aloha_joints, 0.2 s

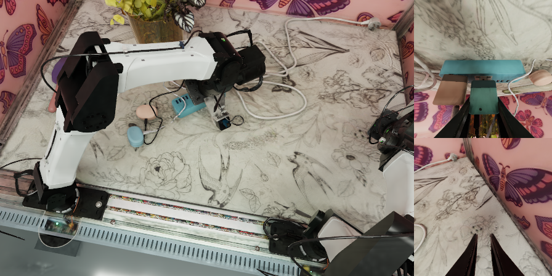R joints -28 61 32 -12 1 0, 281 -450 121, 67 -35 -65, -46 -89 0, 24. L joints -52 127 105 -70 -33 89, 333 27 79, 42 34 -84, -62 78 1, 40. Camera -102 -69 700, 43 7 -90, 17 -98 0
[-0.911, 2.218, 1.840, -1.224, -0.568, 1.555, 0.43, -0.480, 1.069, 0.561, -0.206, 0.012, -0.004, 0.25]

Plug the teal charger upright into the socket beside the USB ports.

[-0.914, 2.228, 1.838, -1.217, -0.573, 1.553, 0.00, -0.480, 1.069, 0.561, -0.206, 0.012, -0.004, 0.26]
